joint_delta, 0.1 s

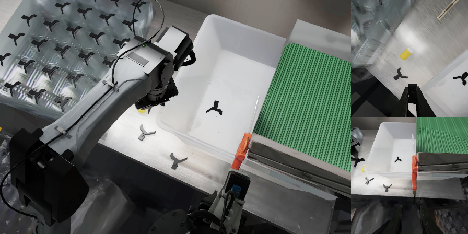R joints 57 69 68 -57 39 45, 241 -54 248, 76 0 -65, 1 -100 1, 29. L joints -12 119 111 -74 -14 -55, 431 183 140, 18 20 -96, 71 -71 -2, 13. Camera 151 0 781, 36 15 -92, 38 -93 0

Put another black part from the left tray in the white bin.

R500500500500500500501 L464540581485512535494
